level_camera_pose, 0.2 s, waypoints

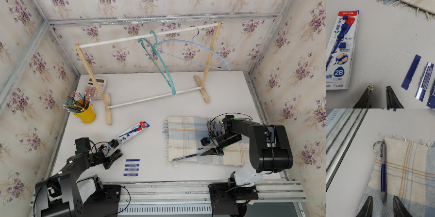R 167 864 307, -76 62 -19, -24 0 97, 30. L -239 890 311, 65 63 43, 56 -1 -83, 21. Camera 923, -2 84 54, 100 2 0
R542716327424562481476500597030 L440723328565563543556499417021

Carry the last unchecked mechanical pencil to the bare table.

R540718326424562482477501597030 L440723328565563543556499417022
